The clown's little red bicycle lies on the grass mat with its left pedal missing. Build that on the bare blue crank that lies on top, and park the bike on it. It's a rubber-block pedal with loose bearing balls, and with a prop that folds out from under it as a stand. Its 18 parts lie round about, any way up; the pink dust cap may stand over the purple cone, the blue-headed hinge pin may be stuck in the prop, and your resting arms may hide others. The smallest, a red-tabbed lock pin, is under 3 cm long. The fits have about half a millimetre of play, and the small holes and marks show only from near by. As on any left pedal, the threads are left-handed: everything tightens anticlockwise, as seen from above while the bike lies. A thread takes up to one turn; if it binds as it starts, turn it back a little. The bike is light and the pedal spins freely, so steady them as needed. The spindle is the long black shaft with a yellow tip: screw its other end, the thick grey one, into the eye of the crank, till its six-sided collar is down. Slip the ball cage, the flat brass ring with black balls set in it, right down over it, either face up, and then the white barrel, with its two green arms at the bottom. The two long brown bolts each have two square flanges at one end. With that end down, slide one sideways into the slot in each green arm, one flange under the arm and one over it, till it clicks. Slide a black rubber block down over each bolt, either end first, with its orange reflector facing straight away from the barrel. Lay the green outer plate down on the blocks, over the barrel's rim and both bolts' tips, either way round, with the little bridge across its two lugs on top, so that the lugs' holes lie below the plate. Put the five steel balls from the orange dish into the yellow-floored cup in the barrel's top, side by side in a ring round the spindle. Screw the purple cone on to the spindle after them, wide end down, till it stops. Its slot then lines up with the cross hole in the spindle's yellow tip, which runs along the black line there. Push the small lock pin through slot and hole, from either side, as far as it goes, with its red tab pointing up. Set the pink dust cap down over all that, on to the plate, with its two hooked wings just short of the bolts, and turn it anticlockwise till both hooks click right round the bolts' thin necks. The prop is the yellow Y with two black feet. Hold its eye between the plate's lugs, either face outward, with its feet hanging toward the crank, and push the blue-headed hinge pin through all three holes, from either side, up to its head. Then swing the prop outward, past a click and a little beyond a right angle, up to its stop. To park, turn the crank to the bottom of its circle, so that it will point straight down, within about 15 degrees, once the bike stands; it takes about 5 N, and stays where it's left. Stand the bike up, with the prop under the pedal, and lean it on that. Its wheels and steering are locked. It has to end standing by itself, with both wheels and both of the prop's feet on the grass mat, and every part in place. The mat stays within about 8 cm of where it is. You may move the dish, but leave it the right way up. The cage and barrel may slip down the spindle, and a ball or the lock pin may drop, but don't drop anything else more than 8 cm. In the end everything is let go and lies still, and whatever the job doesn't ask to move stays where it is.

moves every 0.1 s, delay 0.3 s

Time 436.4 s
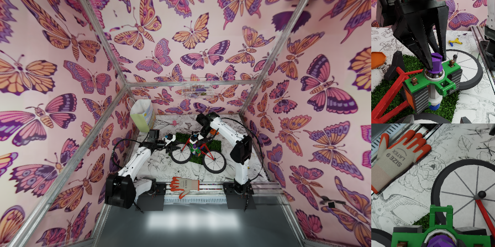C550 R514669337449574455433500575035 L489664337597525507507500400039

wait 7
R500500502500502500500
R501500504500504500500
R498499509500510501500
R494498513501516501500
R496497510501521502500
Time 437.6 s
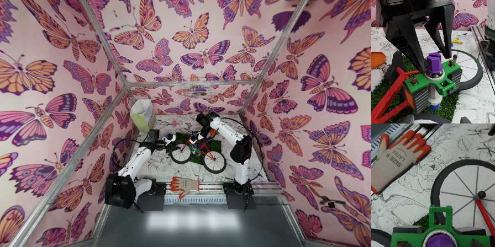C550 R514668337449574456434500575047 L489664337597525507507500400039

R498491507502523502500
R501489505503524502500
R500490507503525502500
R500493508503526502500
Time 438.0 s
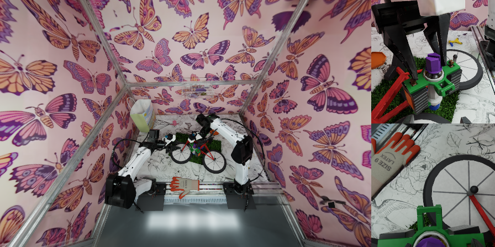C550 R512671340445573460442502582047 L489664337597525507507500400039

R500494510504526501500
R499493511505526501500
R500493512505526501500
R499493510505526501500
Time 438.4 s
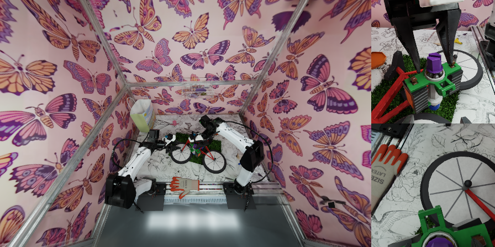C550 R513669338437573473465504593047 L489664337597525507507500400039

R500493510505526501500
R500493511505527501500
R501493512505527501500
R501493512506528501500
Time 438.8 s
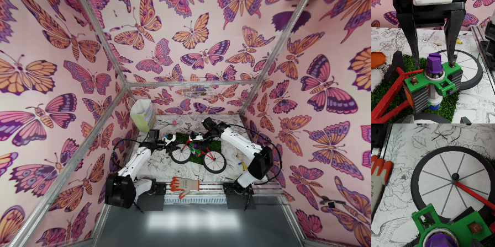C550 R514669338433573486485505599047 L489664337597525507507500400039

R501493513506528501500
R502492513506528501500
R502491514506528502500
R503491514507529502500
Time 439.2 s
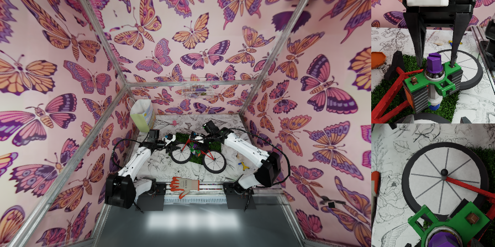C550 R514670338434575503510506599047 L489664337597525507507500400039

R504491514507529502500
R504490514507529503500
R505489515507529503500
R505490514507530503500
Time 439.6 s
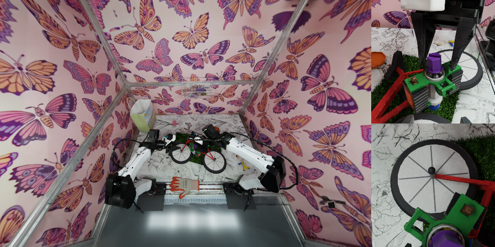C550 R514671337438576517532505594047 L489664337597525507507500400039

R505489513507530503500
R506489513507530503500
R507489514508530503500
R508489514508530503500
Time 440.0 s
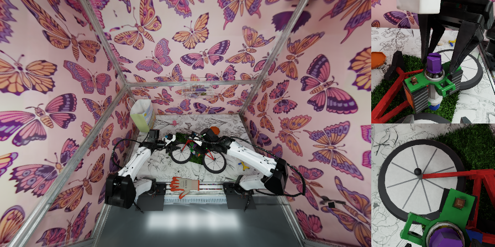C550 R514671337444577529551504586047 L489664337597525507507500400039

R509489513508530503500
R508489512507529503500
R506490511507529503500
R504489511507529502500
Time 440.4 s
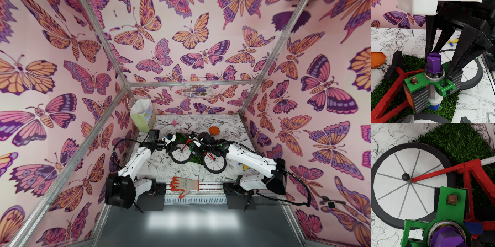C550 R514671337454578543571502571047 L489664337597525507507500400039

R503489511507529502500
R503488511507529502500
R504488511507529502500
R506489511507522501500
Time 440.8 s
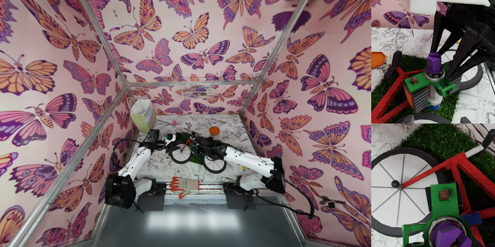C550 R514671336465578553584502554047 L489664337597525507507500400039

R508489511507516501500
R508489511507510501500
R506488510508507501500
R503488510508506501500
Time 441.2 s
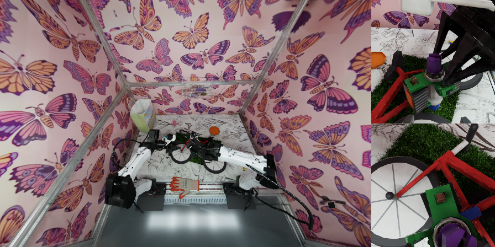C550 R513671336477578558593501536047 L489664337597525507507500400039

R503489510508505501500
R502489508507504501500
R501492507505502501500
R499493505504501502500
